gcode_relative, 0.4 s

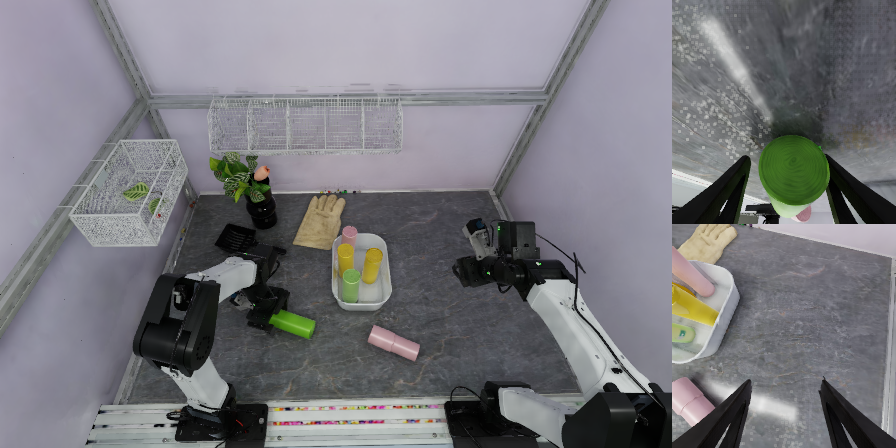R 307 -285 184, 59 15 -80, 26 -97 1, 62. L 240 208 21, -11 -21 -97, 94 -34 -3, 71. Camera -124 51 872, 64 -1 -77, -1 -100 0

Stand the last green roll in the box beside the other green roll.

T1 G91 G1 X0.0 Y0.0 Z0.0 A0.0 B0.0 C0.0 S63.2
T2 G91 G1 X0.7 Y0.0 Z0.1 A0.4 B0.0 C-0.3 S11.7
